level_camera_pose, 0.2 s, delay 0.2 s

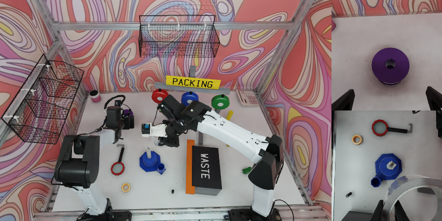R -20 658 364, -48 88 2, -4 -4 100, 16. L -228 784 575, -2 62 79, 100 0 2, 95. Camera 872, 0 78 63, 100 0 0
R495664341452588502496496600016 L443696394498562579600500502095

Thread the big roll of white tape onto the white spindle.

R477665336444583506500492600000 L443696394498562579600500502096
